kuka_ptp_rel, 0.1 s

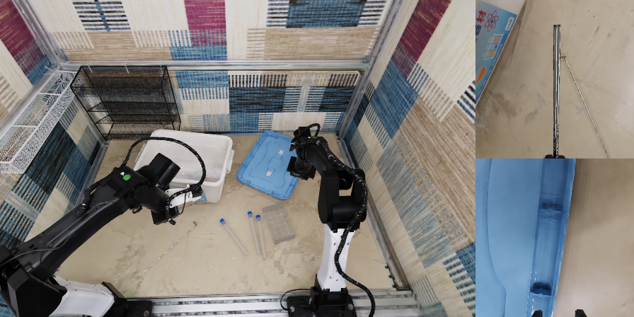R joints 1 119 95 -53 5 23, 450 -312 67, 21 -9 -97, -39 -92 0, 22. L joints -36 80 78 -70 -2 36, 243 135 200, 25 -15 -96, -93 -33 -18, 2. Camera -122 -53 886, 63 -2 -77, -3 -100 0

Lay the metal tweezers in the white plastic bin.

R: GRIP(22.1)
L: PTP_REL {A1 3.08, A2 3.30, A3 4.27, A4 -0.17, A5 1.14, A6 5.53}
L: GRIP(0.0)
